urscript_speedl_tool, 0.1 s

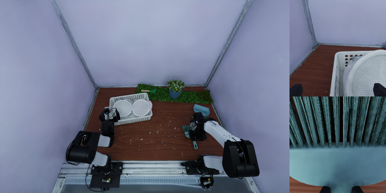R 331 852 309, 1 100 -3, 100 -1 -2, 28. L -286 740 491, -21 6 98, 98 5 21, 93. Camera 881, -2 76 65, 100 3 0

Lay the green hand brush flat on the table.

speedl(in_tool([0.002, -0.002, 0.025, 0.00, 0.00, 0.00]), a=5) # right
rq_move(189) # right
speedl(in_tool([0.000, 0.000, 0.000, 0.00, 0.00, 0.00]), a=5) # left
rq_move(0) # left
